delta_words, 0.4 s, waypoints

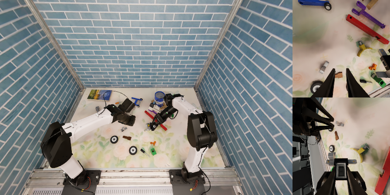R 56 679 339, -69 67 -28, 38 66 65, 25. L -96 696 358, 24 93 27, 93 -14 -33, 26. Camera 801, 1 77 64, 100 -1 0

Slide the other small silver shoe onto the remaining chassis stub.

R right 3 down 2 near 9 tipnear 2 ccw 1 close 25 L left 30 down 18 near 4 tipnear 8 cw 16 tipleft 16 open 3
